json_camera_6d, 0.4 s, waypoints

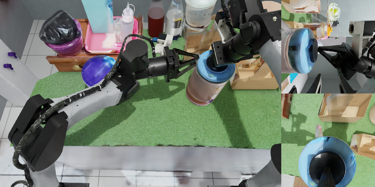R 244 -109 649, -4 9 100, 98 -20 6, 0. L 157 -97 621, 98 -17 7, -2 -46 -89, 31. Camera 783, -4 -44 -90
{"right": {"position": [0.244, -0.109, 0.649], "rotation": [-0.202, -0.976, 0.077, 0.979, -0.197, 0.059], "gripper": 0.000}, "left": {"position": [0.157, -0.097, 0.621], "rotation": [-0.182, -0.873, 0.452, -0.016, -0.457, -0.889], "gripper": 0.031}}

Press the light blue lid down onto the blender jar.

{"right": {"position": [0.251, -0.074, 0.665], "rotation": [-0.197, -0.946, 0.256, 0.980, -0.188, 0.058], "gripper": 0.000}, "left": {"position": [0.157, -0.097, 0.621], "rotation": [-0.182, -0.874, 0.451, -0.017, -0.456, -0.890], "gripper": 0.032}}
